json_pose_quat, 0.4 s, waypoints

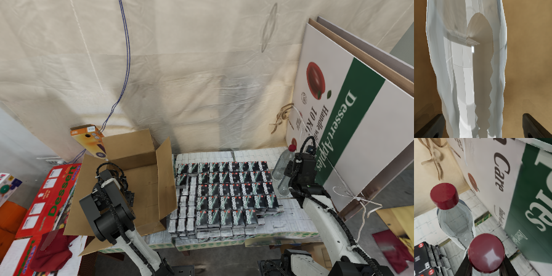R 342 -346 264, 69 -50 -52, -57 -82 3, 27. L 311 492 49, 6 27 -96, 9 -96 -26, 80. Camera -50 59 916, 66 -2 -75, -5 -100 -2
{"right": {"position": [0.342, -0.346, 0.264], "rotation": [0.157, 0.835, -0.252, 0.463], "gripper": 0.027}, "left": {"position": [0.311, 0.492, 0.049], "rotation": [0.133, -0.990, -0.041, -0.038], "gripper": 0.080}}

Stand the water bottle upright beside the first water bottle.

{"right": {"position": [0.340, -0.345, 0.256], "rotation": [0.159, 0.832, -0.255, 0.466], "gripper": 0.000}, "left": {"position": [0.311, 0.504, 0.025], "rotation": [0.137, -0.988, -0.047, -0.044], "gripper": 0.079}}
